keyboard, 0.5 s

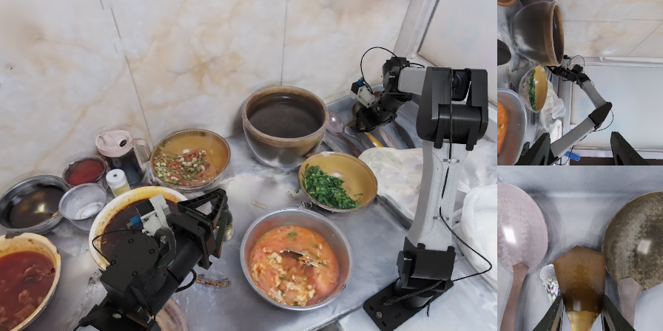R 347 682 780, -20 92 35, 87 0 49, 36. L -48 471 336, 52 1 85, -3 -100 3, 59. Camera 710, 0 74 67, 100 0 0

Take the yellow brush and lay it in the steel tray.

R> r3 z12
